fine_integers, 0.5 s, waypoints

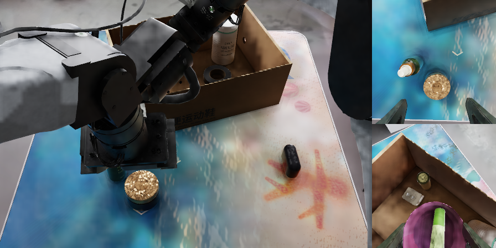R 486 30 121, 33 49 -81, 85 -53 2, 69. L 215 96 107, 30 0 -95, 7 -100 3, 76. Camera -81 21 554, 63 0 -78, 1 -100 0
48580,3038,12060,-23964,-13299,-8010,6938,21502,9617,10738,30890,1120,4716,7612

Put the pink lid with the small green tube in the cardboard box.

48782,2839,10060,-23614,-13342,-7872,5264,20906,9212,8738,31252,1365,4506,7724
